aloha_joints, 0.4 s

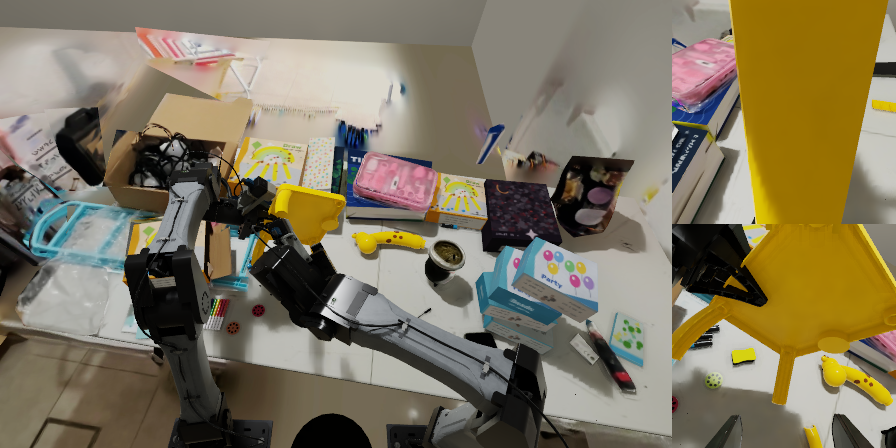R joints 61 88 82 -39 43 10, 293 65 279, 85 13 -52, 34 -87 35, 54. L joints 8 119 109 -79 68 90, 421 134 229, 14 -91 -38, -99 -15 -2, 12. Camera -72 10 849, 62 -1 -79, 2 -100 3
[0.144, 2.074, 1.901, -1.374, 1.183, 1.568, 0.12, 1.070, 1.534, 1.435, -0.685, 0.750, 0.178, 0.58]

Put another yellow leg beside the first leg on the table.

[0.144, 2.074, 1.901, -1.374, 1.183, 1.568, 0.00, 1.162, 1.904, 2.165, -1.186, 0.990, 0.391, 0.59]
